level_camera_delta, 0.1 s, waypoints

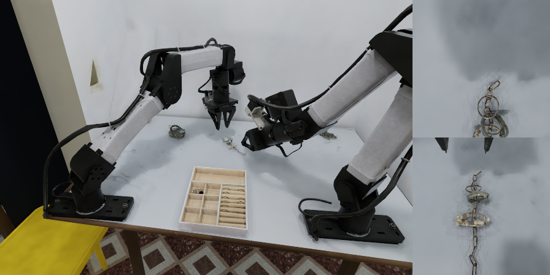R 140 401 685, -42 58 69, 85 0 52, 41. L 58 399 794, 7 99 -12, 86 0 51, 34. Camera 467, 0 49 87, 100 0 0

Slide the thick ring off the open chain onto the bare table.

R500503499500501500499 L507500501501499498499
